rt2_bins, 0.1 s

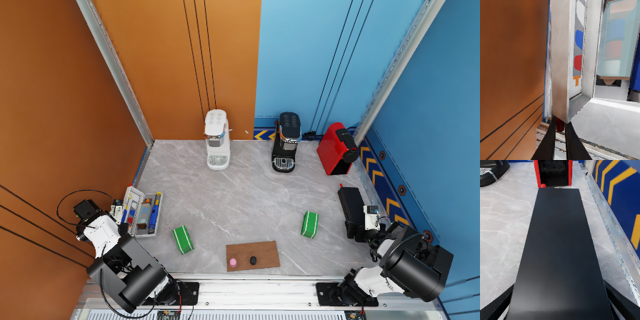R 255 -436 13, 79 -1 -62, -2 -100 -1, 94. L 175 532 81, 22 29 -93, 8 -96 -28, 12. Camera -123 59 877, 64 1 -76, 1 -100 0

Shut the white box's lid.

0 128 128 128 128 128 128 2 128 123 130 122 127 128 255
